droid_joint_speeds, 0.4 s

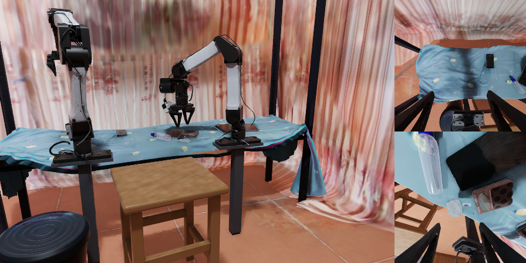R joints 51 93 63 -62 0 16, 169 -112 82, -2 -2 -100, 57 -82 1, 71. L joints 14 76 97 -82 6 12, 276 372 316, 49 2 -87, 1 -100 -2, 95. Camera -1072 228 367, 92 -31 -25, -32 -95 0

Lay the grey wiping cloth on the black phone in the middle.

[0.07, -0.06, -0.06, 0.00, 0.00, -0.15, 0.26, 0.00, 0.00, 0.00, 0.00, 0.00, 0.00, 0.00]
